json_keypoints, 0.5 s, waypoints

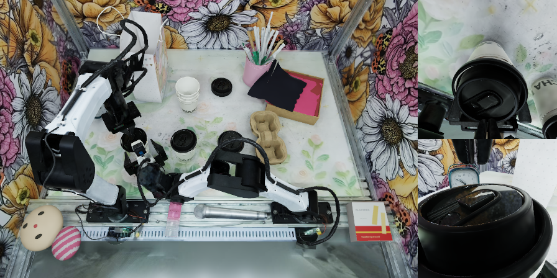R 206 250 67, 85 50 -14, 51 -86 2, 94. L 220 264 162, -13 -7 -99, 53 -85 -1, 5. Camera -183 24 889, 46 -2 -89, 0 -100 2
{"right": {"points": [103.7, 189.4, 84.5, 177.2, 298.5, 66.3, 235.1, 200.6, 68.5]}, "left": {"points": [235.3, 272.3, 280.9, 226.3, 253.1, 162.2, 213.4, 274.0, 162.4]}}

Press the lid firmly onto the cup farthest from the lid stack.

{"right": {"points": [109.2, 195.7, 85.5, 179.3, 307.2, 67.7, 240.3, 210.6, 69.6]}, "left": {"points": [235.6, 272.3, 280.9, 226.9, 252.9, 162.2, 213.9, 274.0, 162.3]}}
